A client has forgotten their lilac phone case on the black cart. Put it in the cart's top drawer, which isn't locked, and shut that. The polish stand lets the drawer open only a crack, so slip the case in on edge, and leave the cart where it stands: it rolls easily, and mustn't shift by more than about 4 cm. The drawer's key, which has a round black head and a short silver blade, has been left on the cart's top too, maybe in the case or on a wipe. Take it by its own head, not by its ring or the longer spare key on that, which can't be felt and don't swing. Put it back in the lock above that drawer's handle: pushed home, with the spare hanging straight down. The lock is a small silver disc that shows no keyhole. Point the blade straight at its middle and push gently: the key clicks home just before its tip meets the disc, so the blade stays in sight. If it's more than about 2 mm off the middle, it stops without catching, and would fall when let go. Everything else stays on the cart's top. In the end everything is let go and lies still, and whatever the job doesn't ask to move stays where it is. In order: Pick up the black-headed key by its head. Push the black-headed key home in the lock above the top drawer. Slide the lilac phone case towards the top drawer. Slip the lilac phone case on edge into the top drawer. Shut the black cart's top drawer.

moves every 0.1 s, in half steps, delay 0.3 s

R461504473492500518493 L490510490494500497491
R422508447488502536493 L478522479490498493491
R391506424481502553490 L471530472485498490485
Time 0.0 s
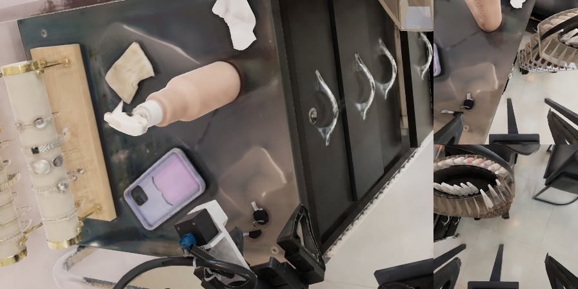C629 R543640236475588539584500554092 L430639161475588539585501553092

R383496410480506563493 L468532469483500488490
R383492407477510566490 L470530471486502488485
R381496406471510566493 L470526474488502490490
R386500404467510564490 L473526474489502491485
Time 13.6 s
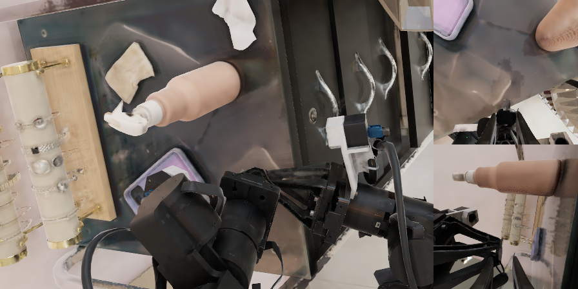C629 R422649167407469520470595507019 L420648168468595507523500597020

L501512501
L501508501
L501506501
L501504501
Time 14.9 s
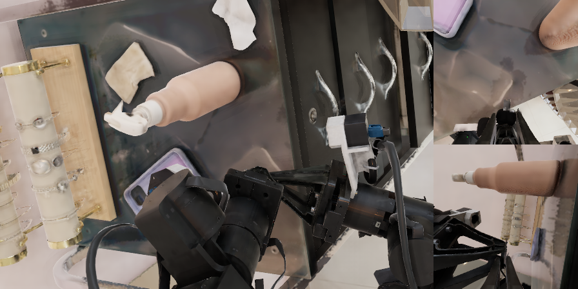C629 R422649167407470520470595506005 L420650167469595505522502597020

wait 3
R500500500499500490496
R500500500496500481496
R503496500495500474496
R504496502494500473496
R506496503495500483497
R506496503496502493497
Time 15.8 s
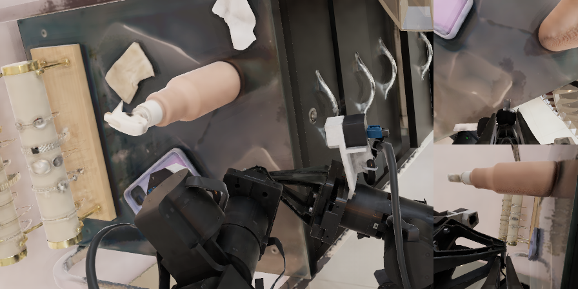C629 R422649167405475520476597506005 L420650167468595506522502598020

R504500502
R504500502
R503498500
R503500500
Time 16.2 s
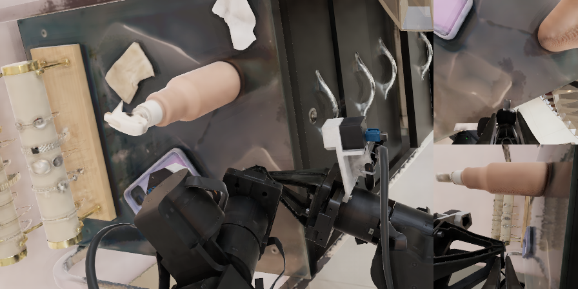C629 R422649167403484520485599505004 L420650168468595506522501598020

R504498502
hold
hold
hold
hold
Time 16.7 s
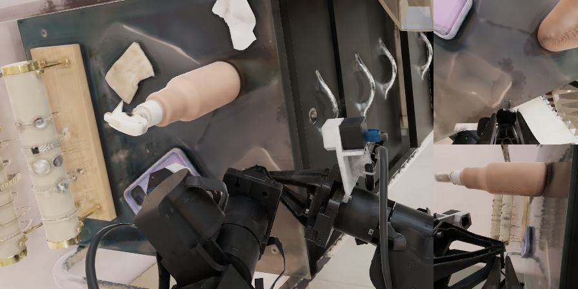C629 R422649167403486520486599505004 L420650168468595506522501598020

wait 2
L499500501500500500515
L499500501500500500515
L499500501501500501510
R503496497 L496498501
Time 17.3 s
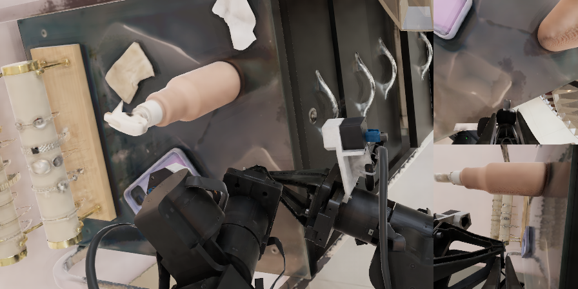C629 R422650168403486521487599504004 L420650168469595506522501597022

R502496496 L496498501
R502494496 L496500501
R502494496 L496500501
R502494496
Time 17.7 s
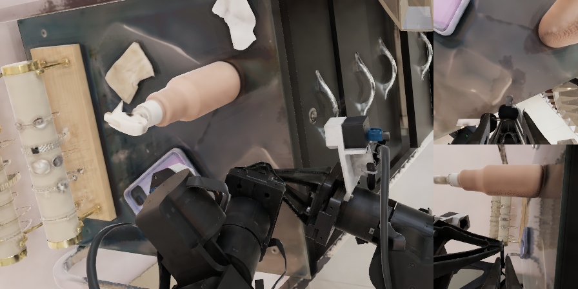C629 R422650168403487521488599504004 L421650167470595506523501597033

R500494497 L492490497499500501507
R500494497 L486480497499500501507
R534496490513496499497 L472474493500498506511
R568500482526494498497 L461474490502498511508
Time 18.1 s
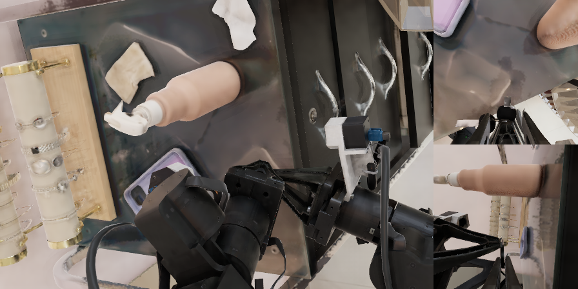C629 R422650168403487521488599504004 L421650168470595507523500597035

R587510482541494497497 L454480480502498514512
R585520483551492496497 L450482476502498517508
R557548493572490490497 L428486450499482523519
R532566502588488486497 L409492423496468528515
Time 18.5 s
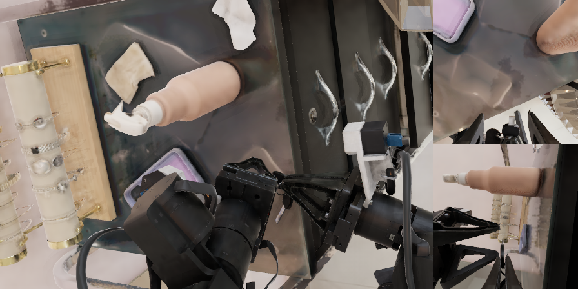C629 R430650167403485520486599509004 L418648167468594507522500598049

R509580516601486485497 L397496405493454531522
R496596531605486484497 L394498399493450531515
R486620529608484481497 L401502409492446529517
R487634524610482477497 L408506419492442527510
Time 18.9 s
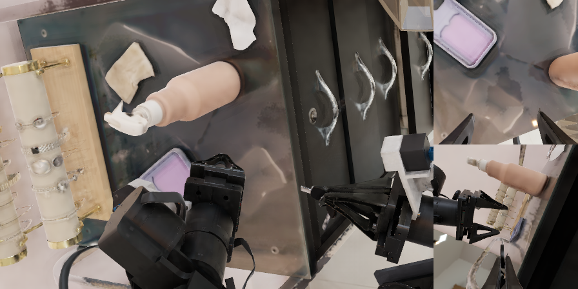C629 R441653166403480511485591538004 L405648162457590506511499599072

R488630522610480479497 L424512440489438521505
R491622522610478482497 L432524454488434514500
R491618522609478485497 L433522470491430514500
R489614524609478488497 L433510472494428520500
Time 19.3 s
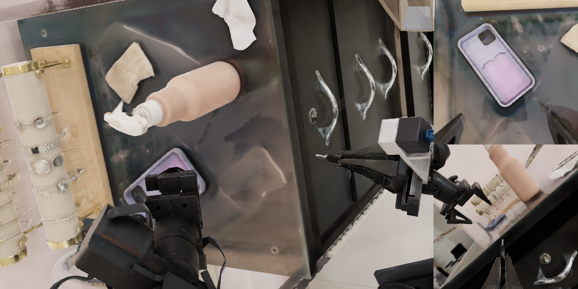C629 R441665174401484497488563577004 L390648151445583492484499599091

R476590512582480491497 L432502474495426524500
R466566505557484496497 L432504474494424525500
R458544496534490498497 L448500477496444523500
R456540494520494498497 L465494480501464521500
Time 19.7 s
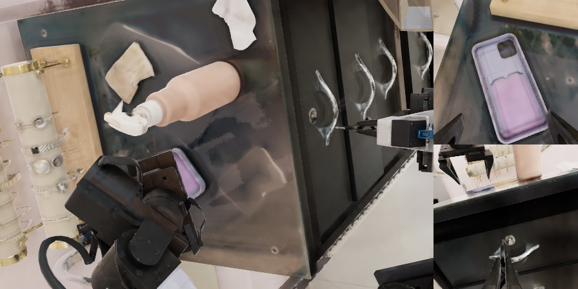C629 R440680179401497484484520597004 L381655148450581469455506589091

R467538500510496496497 L482482481501482516500
R479536498506496495497 L488478481498488513500
R486536497503496494497 L489482483497492508500
R489534497502496493497 L492486483496494507500
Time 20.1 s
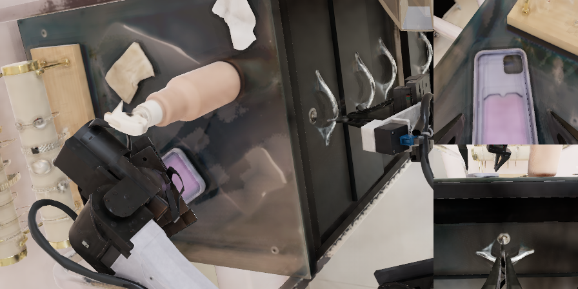C629 R435683179402499480480502598004 L374657148454577457435503576091

R489536497502496493497 L493490487496496504500
R489534497502496493497 L496496493
R493530498500498494497 L497498497
R497516497 L497504500
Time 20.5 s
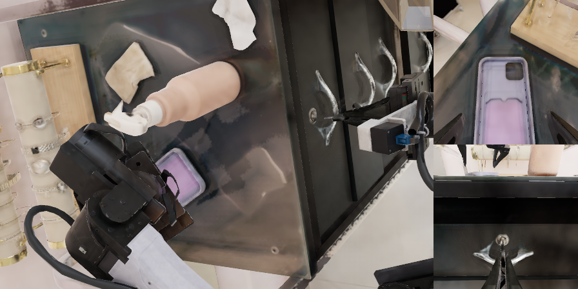C629 R434684179402499480480500598004 L373655146452575455432501573091

R499506499 L499506501
L500506500
hold
hold
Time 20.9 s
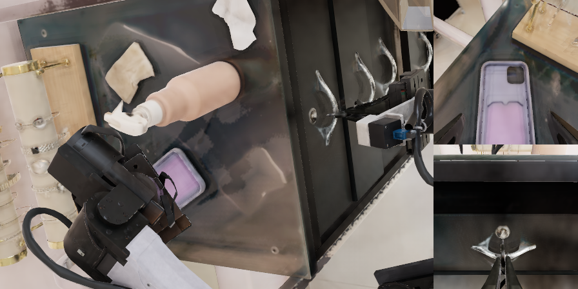C629 R433688179402502479479501598004 L373654145452574454431501573091

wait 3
R493502498 L501510499
R487504495 L501520499
R483506494 L503528497501498499500
R483508494 L504524496
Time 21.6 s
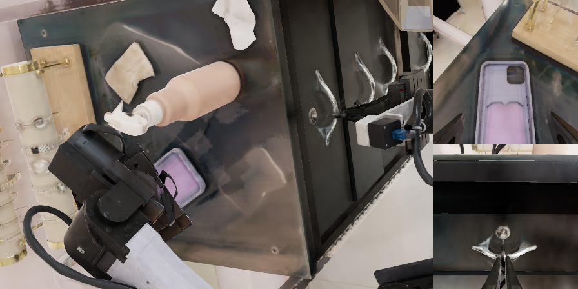C629 R433688179402502479479501598004 L373655145452574453431501573091

R484506498 L506516495
R486504500 L507510493
R491502503 L509500495504498504500
R496502504 L509504495
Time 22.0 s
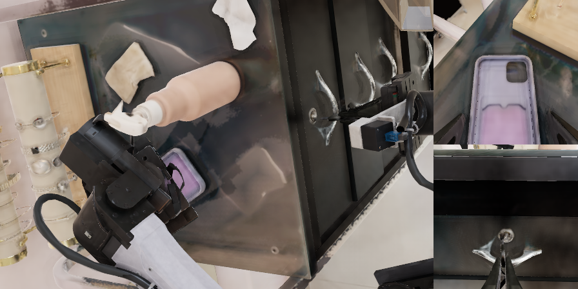C629 R430689177403501477477500597004 L372661145454575452431504572091

R496498504 L509504495
R496498504 L510502496
R496496504 L509502497503500500495
R496496504 L509502497504500499495
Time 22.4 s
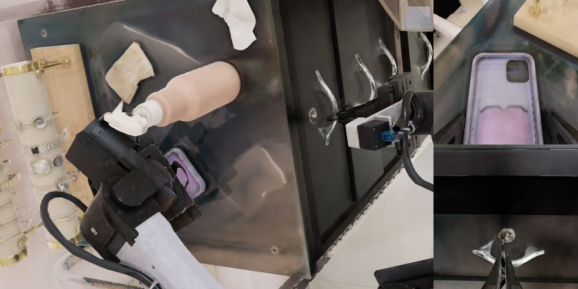C629 R430689176403502477477501597004 L372663145453574452431503572091

R496496504 L510502499504500499490
R497496503 L508502500504500499490
R496494501 L507502502504500499490
R497494500 L506502503504500499490
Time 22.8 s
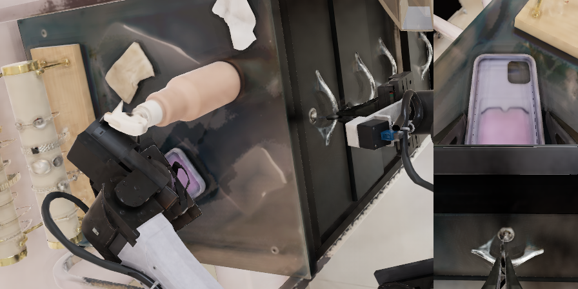C629 R429690177403502478478501597004 L372663144453574451430503572086

R497494500 L504502504504500499490
R497494500 L504502504504500499495
R497494500 L504502504504500499495
R497494500 L504492504504502499495
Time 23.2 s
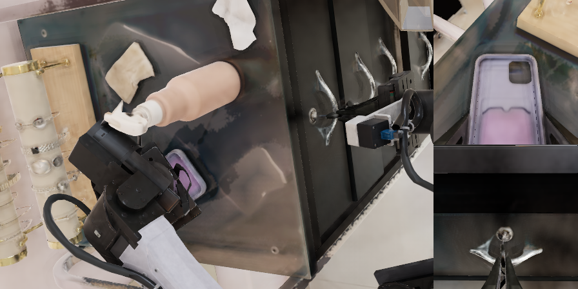C629 R429690177402503478478501598004 L373663144453574451430503572077

R497494500 L504480504501502499505
R497494500 L514478509501518499500
R497494500 L518478516504534502500
R497494500 L531482518500548500500
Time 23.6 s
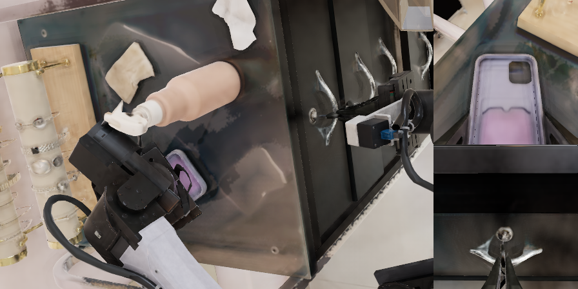C629 R429690177402503478478501598004 L373663144453574452430503572077

R497494500 L536484518494556497500
R497494500 L536486518489560497500
R497494500 L536488521487562498500
R497494500 L536488521487562498500
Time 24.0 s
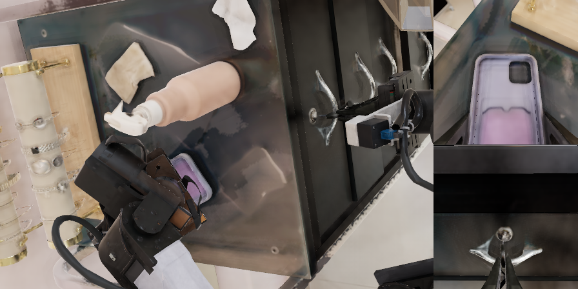C629 R429690177402503478478501598004 L376662145447576463440497580077

R497494500 L537488522487562498500
R497494500 L535486522487562501500
R497494500 L532488522487558501500
R497494500 L525490521487546501500
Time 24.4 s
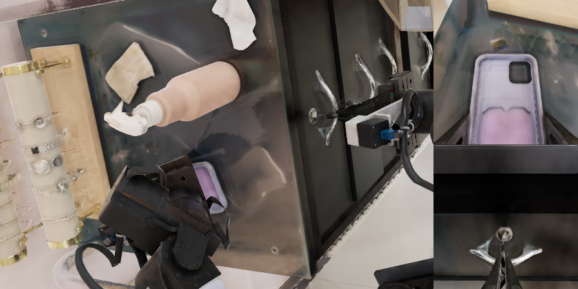C629 R429690177402503479479501598004 L382661147438576479464496593077

R499494499 L519494518490538501500
R497494500 L514498517491534503500
R499494499 L514498515491530503500
R499494499 L508500512493520504500
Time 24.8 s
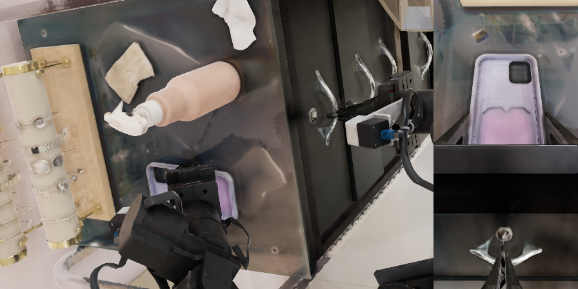C629 R429690177402503479479501598004 L387661149436576494488498599077

R499494499 L503504509494512503500
R499494499 L500508506494508503500
R499494499 L500506506494506503500
R499494499 L501504504493506501500
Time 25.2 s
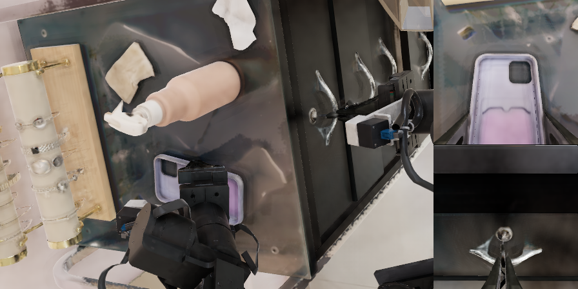C629 R429690177402503479479501598004 L389662150435576501500499600077

R497494497 L500504503494504500500
R497494497 L500504503494504500500
R499494499 L500504503494504500500
R499494499 L501504504494504500500
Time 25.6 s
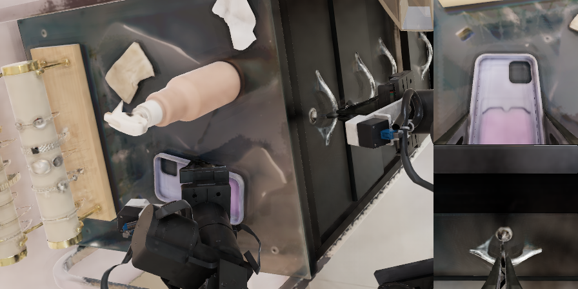C629 R429690177402503479479501598004 L388662151434575502501499600077

R499494499 L500504503
R497494497 L500502503
R497494497 L501504504
R499494499 L500504503
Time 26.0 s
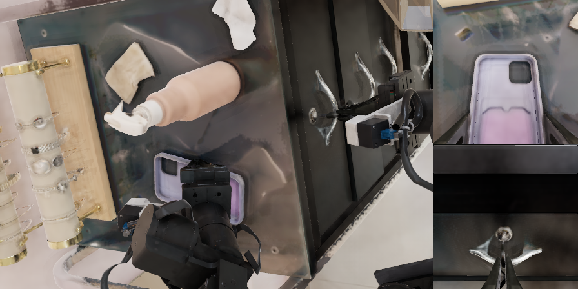C629 R429690177402503479479501598004 L388662151434575502502500600077

R497494497
R497494497
R499494499
R497494497
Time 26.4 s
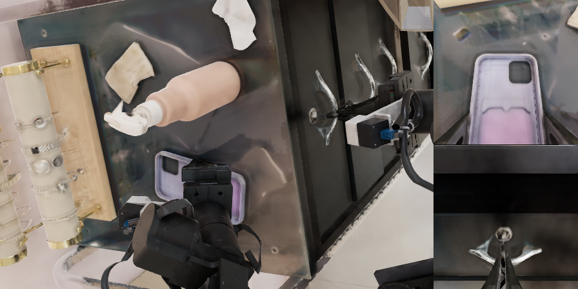C629 R429690177402503479479501598004 L389662151434575502503500600077

R497494497
R496492498 L499502501500498500515
R496488498501498504497 L499502501500498500515
R496488498 L499502499500498500510
R494488497 L497502494
R494488497 L509496495500498506500
R494488497 L520492495500498511500
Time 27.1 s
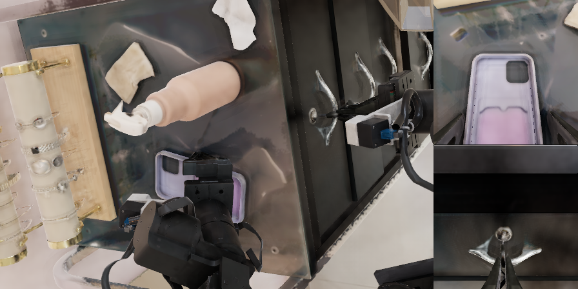C629 R429690177402503479479501598004 L389662152434575502504500600091

R496488498 L540492493501498518500
R496488498 L551492493501500521500
R496488498 L547492492501498518500
R494488497 L538494491501498516500
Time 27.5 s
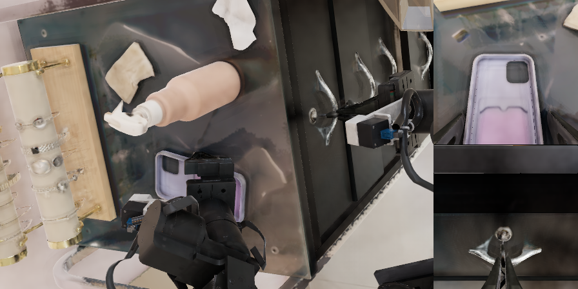C629 R429690177402503479479501598004 L390662152431572502504501600091

R494488497 L531494490502496514500
R494488497 L530494491501498513500
R494488497 L527494491502498511500
R494488497 L524494491501498510500
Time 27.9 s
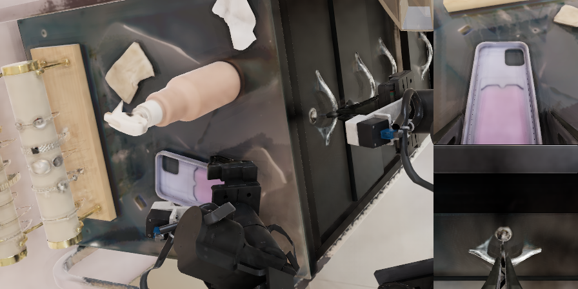C629 R429690177402503479479501598004 L396662152424565502505502600091

R494488497 L523494492503498509500
R494488497 L519500494501500507500
R494488497 L516506493501500507500
R494486497 L511506495
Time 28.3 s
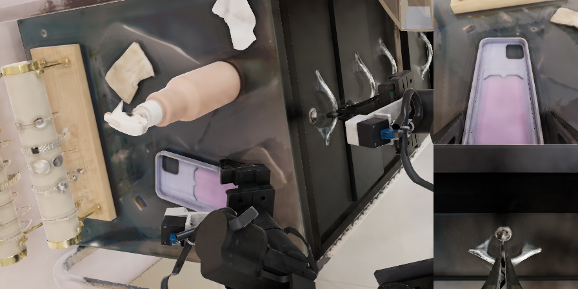C629 R429690177402503479479501598004 L400662151421561502504502600091

R494486497 L511504495
R494486497 L510506496
R494486497 L510504496
R494486497 L510504496
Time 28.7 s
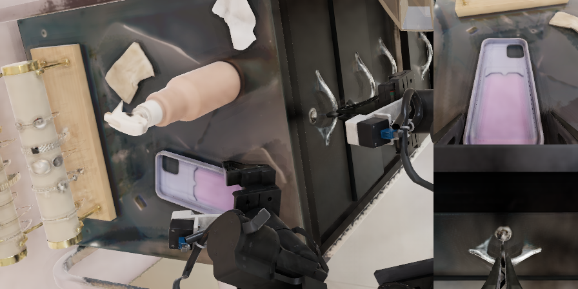C629 R429690177402503479479501598004 L401662151418558502503502600091

R494486497 L510504496
R494486497 L509504497
R494488497 L506504497
R494486497 L504504499
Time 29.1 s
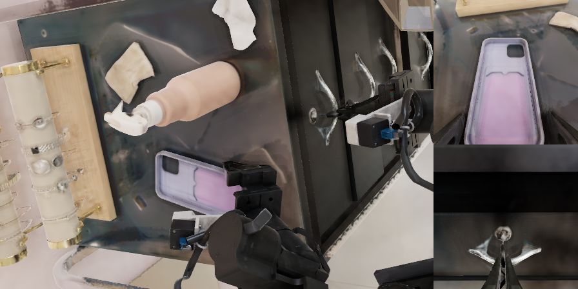C629 R429690177402503479479501598004 L401662151418557502503502600091

R494486497 L503504500
R494486497 L501504501
R494486497
R494486497
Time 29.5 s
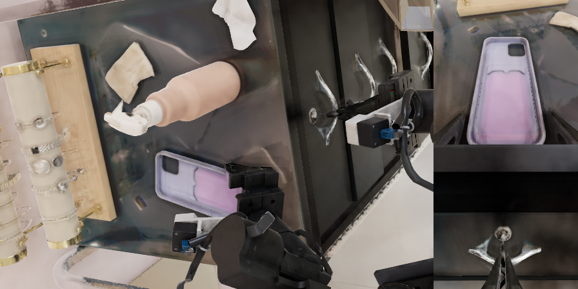C629 R429690177402503479479501598004 L402662151418557502503501600091

R494486497
R501486501
R508488506
R512488507501498501497
R517490509
R517490509
R515490508
R513490502
R509490497
R507490499
R504488499
R501490499
R501488499
R501488499
R501488499
R501488499
R501488499
R501488499
R501488499
R501488499
R501488499
R501488499
R503488500
R503488500
R503488500
R503488500
R503490500
R503490500
R508492503
R513492505
R514496506
R517508509
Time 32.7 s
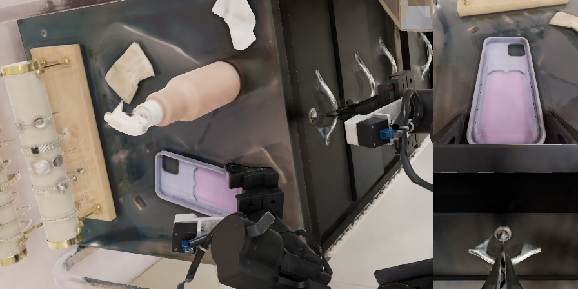C629 R429690178402503479479501598004 L402662151418557502503501600091

R522514512
R521520511
R521524508497500494497
R518528510499502493497
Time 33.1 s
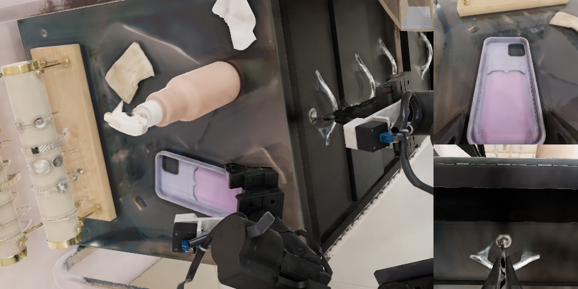C629 R429686177402500478478499598004 L402662151418557502503501600091

R517528512499502493497
R517528512499502493497
R517528512499502493497
R512524510497502494497
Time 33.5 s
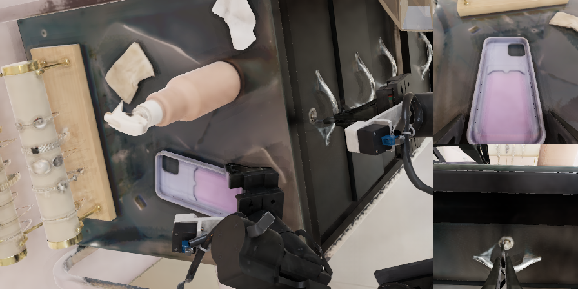C629 R430685177403499477477499597004 L402662151418557502503501600091

R507516504
R503512500
R503510500
R500510500
